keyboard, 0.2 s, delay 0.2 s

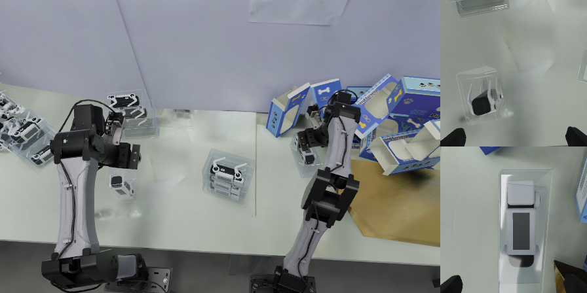R 324 804 536, -8 96 26, 98 3 18, 91. L -290 675 407, 6 90 43, 99 -2 -10, 91. Camera 960, -1 84 55, 100 1 0

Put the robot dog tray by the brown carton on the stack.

R> f4 w1 L> a1 r1
